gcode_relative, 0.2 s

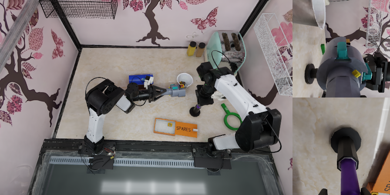R 233 -241 135, 1 0 -100, -100 -3 -1, 34. L 297 -51 116, 19 -98 -3, -5 -4 100, 34. Camera -130 20 875, 46 3 -89, 3 -100 -2

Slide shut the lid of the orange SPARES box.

T1 G91 G1 X-7.1 Y16.5 Z10.1 A0.2 B0.0 C5.1 S34.4
T2 G91 G1 X0.0 Y0.0 Z0.0 A0.0 B0.0 C0.0 S0.0
